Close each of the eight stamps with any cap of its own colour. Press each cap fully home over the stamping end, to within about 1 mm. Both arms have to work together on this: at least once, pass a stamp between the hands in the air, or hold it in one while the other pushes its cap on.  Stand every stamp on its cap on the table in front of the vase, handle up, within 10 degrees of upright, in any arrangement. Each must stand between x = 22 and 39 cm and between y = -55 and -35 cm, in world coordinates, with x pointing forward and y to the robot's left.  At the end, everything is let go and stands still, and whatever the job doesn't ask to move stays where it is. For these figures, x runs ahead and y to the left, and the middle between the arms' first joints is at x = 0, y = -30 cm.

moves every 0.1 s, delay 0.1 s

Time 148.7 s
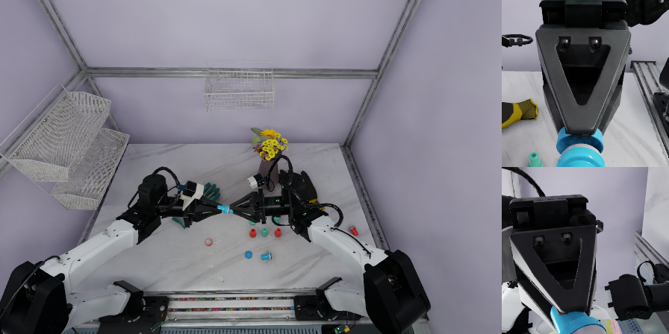C551 R486653337401514500514599500024 L478652336599512502502502400017

R498501499
R498502500 L502499500
R497503500 L502498500
R498504500 L502496500
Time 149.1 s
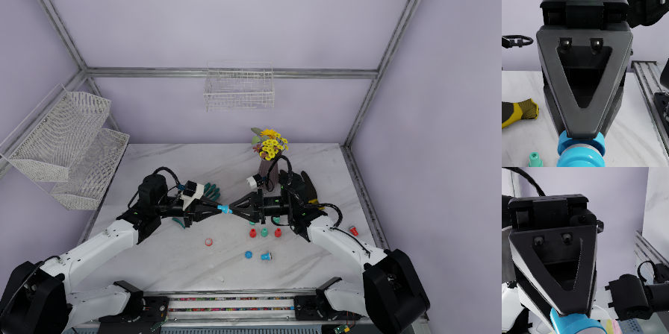C551 R485653337401514500514599500024 L479653336599512502502501400017

R498504500 L502495500
R498504499 L502496499
R498504499 L502497498
R498505498 L502498498
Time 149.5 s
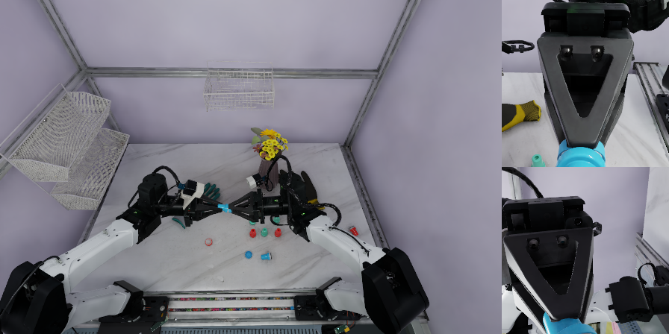C551 R485653337401514500514599501024 L479652337599512503503502400017

R497505498 L503497498
R497505498499499501490 L503498497499501499490
R497505497499499503490 L503499497499502498490
R497504497499499505490 L504499497500502495490
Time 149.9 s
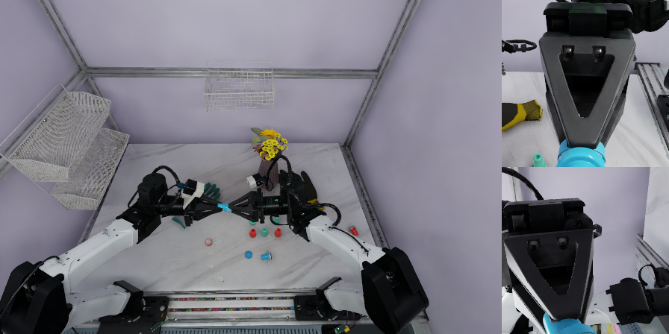C551 R485653338401513501513599501024 L479651337599512504504501400017

R497505496499499507490 L505501496500502492490
R496506495499498509490 L505503495501503490490
R495503495499498510490 L505502494501503488490
R495499494501498512490 L506498494502503487490
